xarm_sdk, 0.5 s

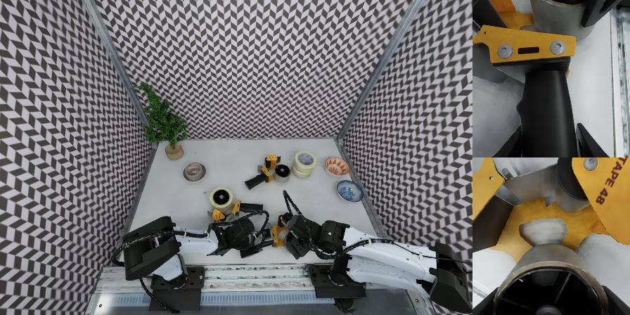R 116 -161 56, 25 15 -96, 61 -79 3, 86. L 113 -11 29, 10 -68 -73, -99 -14 -1, 47. Camera -115 77 881, 63 0 -78, -1 -100 -1
right.set_servo_cartesian([116.3, -161.1, 55.6, 178.2, -16.9, 38.1])
right.set_gripper_position(767)
left.set_servo_cartesian([113.4, -11.5, 28.7, -179.6, -43.1, -82.3])
left.set_gripper_position(421)

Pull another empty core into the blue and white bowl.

right.set_servo_cartesian([116.1, -158.4, 68.9, 178.3, -17.4, 38.8])
right.set_gripper_position(730)
left.set_gripper_position(390)
